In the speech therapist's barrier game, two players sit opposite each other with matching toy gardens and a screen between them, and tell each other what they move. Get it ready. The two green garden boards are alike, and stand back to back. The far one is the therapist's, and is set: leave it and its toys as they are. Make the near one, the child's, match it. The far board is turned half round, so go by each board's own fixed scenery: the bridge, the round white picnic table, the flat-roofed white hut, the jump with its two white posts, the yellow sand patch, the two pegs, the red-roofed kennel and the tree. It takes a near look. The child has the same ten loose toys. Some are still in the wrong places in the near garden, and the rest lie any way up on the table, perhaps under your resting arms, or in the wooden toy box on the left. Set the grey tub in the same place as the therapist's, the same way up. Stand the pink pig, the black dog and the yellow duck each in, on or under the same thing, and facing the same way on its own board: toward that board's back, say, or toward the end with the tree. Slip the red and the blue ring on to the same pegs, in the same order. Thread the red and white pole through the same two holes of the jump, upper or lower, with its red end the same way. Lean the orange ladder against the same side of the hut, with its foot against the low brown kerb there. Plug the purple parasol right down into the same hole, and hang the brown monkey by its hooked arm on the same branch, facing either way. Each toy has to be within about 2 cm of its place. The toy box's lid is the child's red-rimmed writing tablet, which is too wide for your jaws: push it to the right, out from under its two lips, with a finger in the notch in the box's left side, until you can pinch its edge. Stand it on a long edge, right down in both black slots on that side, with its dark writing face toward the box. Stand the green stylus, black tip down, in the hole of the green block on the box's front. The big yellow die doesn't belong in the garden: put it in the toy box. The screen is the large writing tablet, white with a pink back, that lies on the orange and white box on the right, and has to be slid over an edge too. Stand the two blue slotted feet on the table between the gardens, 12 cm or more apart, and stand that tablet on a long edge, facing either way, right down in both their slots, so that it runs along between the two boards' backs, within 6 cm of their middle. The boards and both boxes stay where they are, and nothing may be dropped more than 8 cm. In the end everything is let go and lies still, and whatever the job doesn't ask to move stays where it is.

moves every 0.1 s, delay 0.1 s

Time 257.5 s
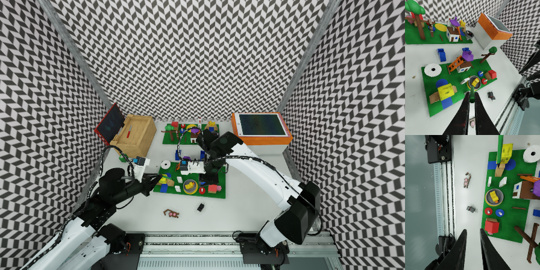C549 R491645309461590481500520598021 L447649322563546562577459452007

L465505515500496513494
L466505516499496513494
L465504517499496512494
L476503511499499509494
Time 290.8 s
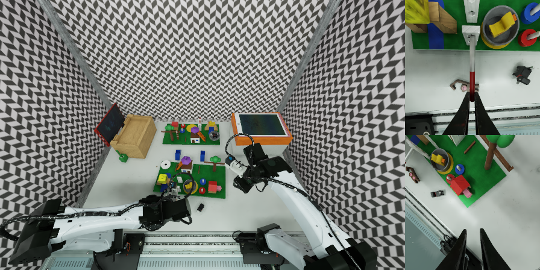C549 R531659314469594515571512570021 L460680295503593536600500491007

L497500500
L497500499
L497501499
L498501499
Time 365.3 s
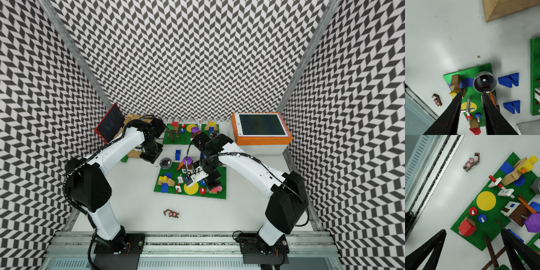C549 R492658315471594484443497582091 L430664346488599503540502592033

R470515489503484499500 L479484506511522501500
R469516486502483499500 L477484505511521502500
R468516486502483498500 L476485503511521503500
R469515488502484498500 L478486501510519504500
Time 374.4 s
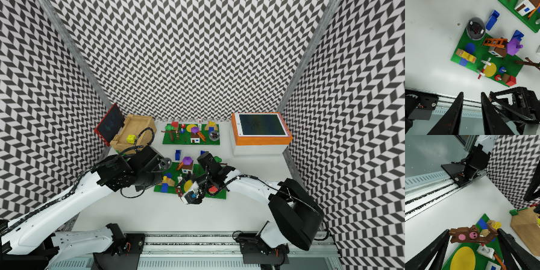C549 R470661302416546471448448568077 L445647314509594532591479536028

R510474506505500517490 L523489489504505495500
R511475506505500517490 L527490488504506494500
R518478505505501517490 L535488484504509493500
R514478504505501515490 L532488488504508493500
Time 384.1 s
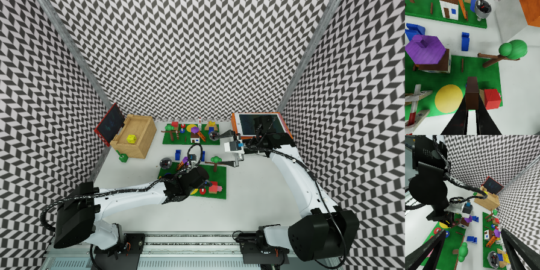C549 R507618332405530508491450586091 L489668330526573563596475489010

R527521513491515496500 L503507541519497509491
R529525511490515497500 L502507541519496510491
R526522509492513497500 L502505536517496509491
R526523506491514497500 L505511527513497509491
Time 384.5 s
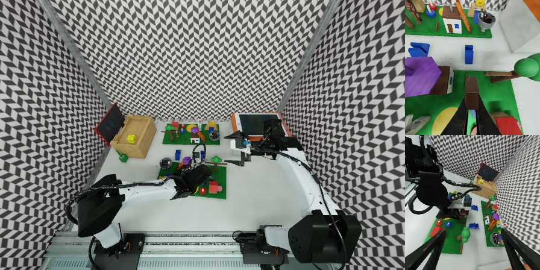C549 R518625337409536522506459591091 L490675343516565575599489488010

R527525503491514497500 L510515519511498509491
R526524501491514497500 L512515514509499507491
R528524499490515497500 L508509509507499505491
R529525496489515498500 L504500504506499502491
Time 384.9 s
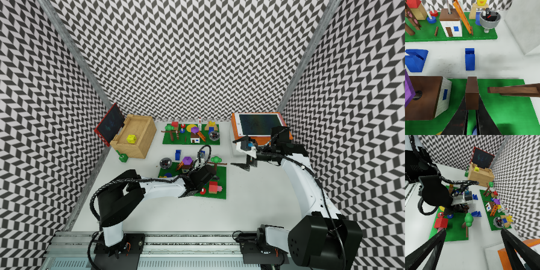C549 R527633338415541532518467593091 L491682348509561578599499489009

R526523495490514498500 L504492504506499500491
R523520492489513499500 L504492503505499500491
R519517489489512500500 L503493503504499500491
R518515488489511500500 L502494502504499500491
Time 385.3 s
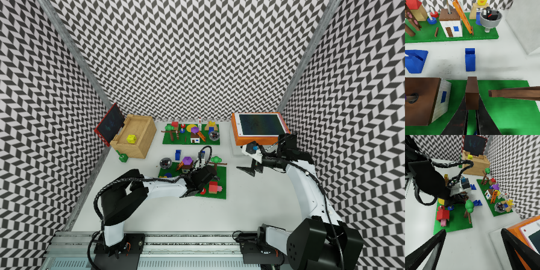C549 R535639336421547540532475592091 L491682349508560580599500490009

R515513488490510501500 L502496501503499500491
R512509490491508501500 L502499500
R509506490493508502500 L501500499
R508503491494507502500
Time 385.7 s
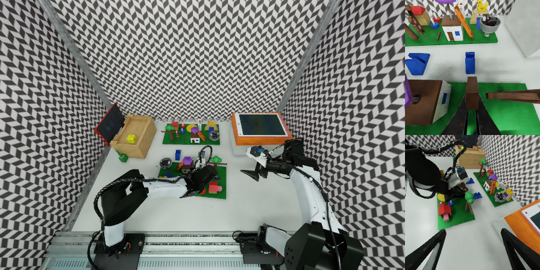C549 R540642334426550544541482589091 L492681350508557582600500491009

R507502492495506502500
R507502493495506502500
R507503493495506502500
R506503493495505502500
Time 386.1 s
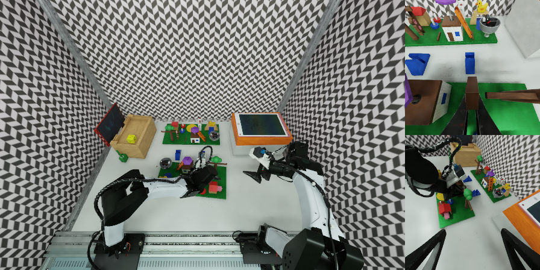C549 R543642332429551548547484587091 L492681350508557582600500491009

R503502495496503502500
R501503496496502502500
R499502497497501502500
R499502497497501502500
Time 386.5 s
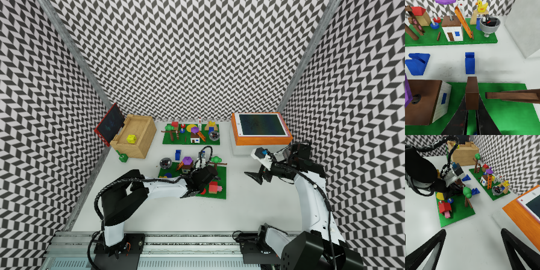C549 R544642331430552549549486586091 L492681350508557582600500491009

R499502497497501502500
R499502498498501502500
R499502498
hold
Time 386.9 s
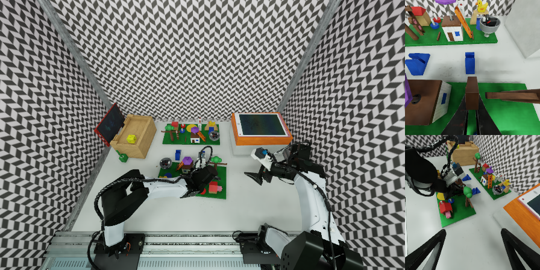C549 R544643330430552549550488586091 L492681350508557582600500491009

hold
hold
hold
L503503497498500501491
L505505495497500502491
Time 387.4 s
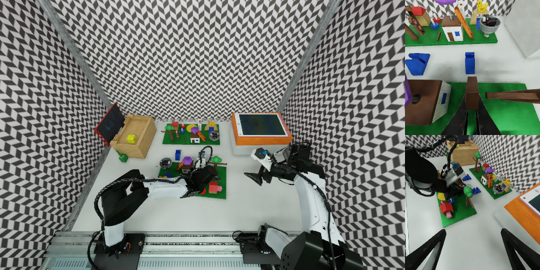C549 R544643330430552549551489585091 L492681350508557582600500491009

L511504495497500501491
L514501496
L515499497
L514499498
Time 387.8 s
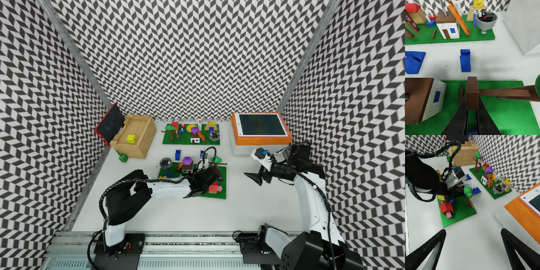C549 R544643330430552549551489585091 L495682349507559580599501490009

L512499498
L509499499
L505498500501498499491
L502497501
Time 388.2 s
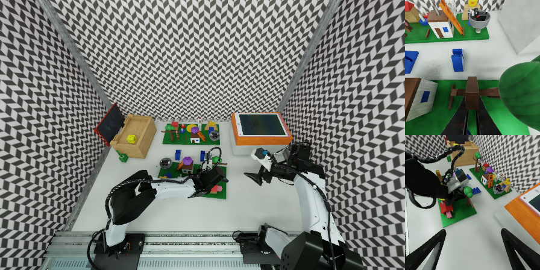C549 R544643330430552549551489585091 L500682348509560580599500489010

L499500501
L498502502
L497504501
L499503502502499500491
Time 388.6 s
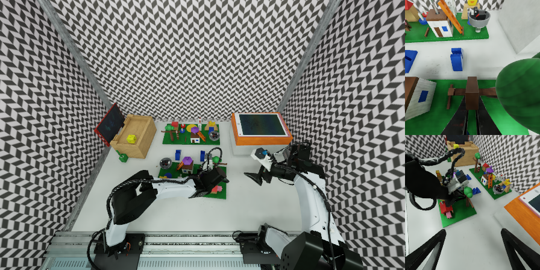C549 R544643330430552549551488585091 L500683348508560580599500489010

L501501502
hold
hold
hold
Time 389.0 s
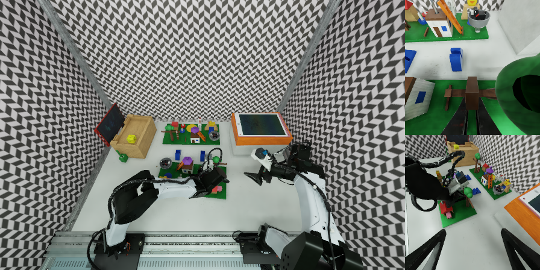C549 R544643330430552549551488585091 L501683348508559580599500490010

hold
R511499511497504498460 L499500501501500500522
R521498523495508496460 L499500501500500500522
R530497533493512494460 L499500501500500500518
